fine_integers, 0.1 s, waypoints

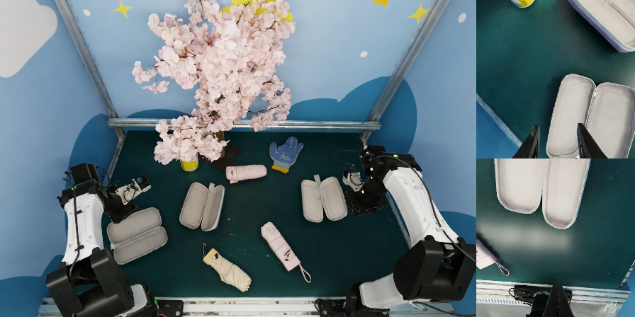R 248 -322 173, -1 0 -100, 15 -99 0, 0. L 286 382 147, 45 -21 -87, -75 -62 -23, 37. Camera -122 67 891, 63 -3 -78, -1 -100 3
24786,-32176,17312,-31313,-2288,122,0,28604,38246,14683,-27018,13545,-7950,3676

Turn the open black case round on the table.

24882,-32151,17284,-31259,-2227,152,0,27244,39803,13363,-26961,14971,-4568,3619
